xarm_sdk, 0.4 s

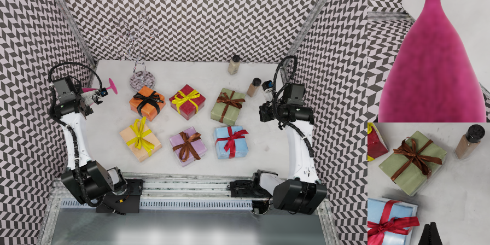R 284 -301 234, 57 18 -80, 31 -95 0, 0. L 309 455 253, 62 33 -71, -62 -33 -71, 81. Camera -184 20 1004, 46 0 -89, 1 -100 0
right.set_servo_cartesian([283.8, -301.4, 233.8, 179.7, -37.0, 18.1])
right.set_gripper_position(0)
left.set_servo_cartesian([308.5, 455.5, 253.1, -135.1, -0.1, -61.9])
left.set_gripper_position(729)

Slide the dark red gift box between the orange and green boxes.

right.set_servo_cartesian([283.5, -302.2, 231.8, 179.8, -36.8, 17.7])
left.set_servo_cartesian([298.9, 468.7, 239.7, -141.0, 22.3, -61.4])
left.set_gripper_position(691)
